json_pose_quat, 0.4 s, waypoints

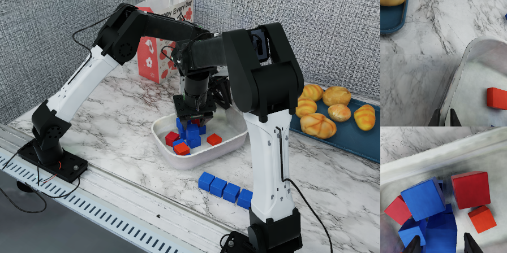R 254 16 80, 16 15 -98, 68 -74 0, 43. L 401 -21 64, -25 -74 -63, -96 11 26, 12. Camera -366 -326 658, 67 38 -64, 49 -87 0
{"right": {"position": [0.254, 0.016, 0.080], "rotation": [0.040, -0.927, -0.360, -0.102], "gripper": 0.043}, "left": {"position": [0.401, -0.021, 0.064], "rotation": [0.389, 0.641, -0.635, 0.187], "gripper": 0.012}}

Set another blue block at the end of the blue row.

{"right": {"position": [0.253, 0.016, 0.058], "rotation": [0.037, -0.929, -0.356, -0.098]}, "left": {"rotation": [0.389, 0.641, -0.635, 0.186], "gripper": 0.002}}
